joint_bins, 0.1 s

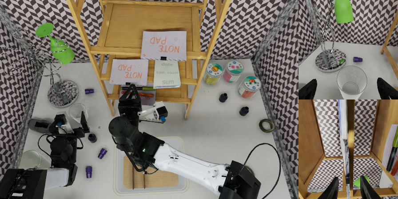R joints 61 107 85 16 65 95, 374 48 320, 100 -8 -6, -6 0 -100, 37. L joints -4 91 14 70 -11 -2, 375 316 125, 98 14 -14, 14 -99 2, 95. Camera 15 -3 941, 47 0 -88, -2 -100 -1

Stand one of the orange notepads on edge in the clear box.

127 129 130 128 127 128 98 128 128 128 128 128 128 255
